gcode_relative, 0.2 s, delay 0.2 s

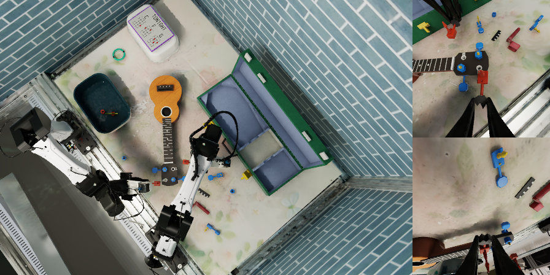R 311 -121 95, -21 1 -98, -70 -70 15, 22. L 107 -57 95, 59 -36 -72, -60 -80 -10, 21. Camera 307 -181 1269, 8 10 -99, 77 -64 0

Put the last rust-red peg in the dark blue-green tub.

T1 G91 G1 X-5.7 Y17.8 Z7.2 A1.9 B-3.0 C3.7 S0.0
T2 G91 G1 X1.9 Y24.3 Z7.2 A2.4 B1.8 C-4.5 S0.0
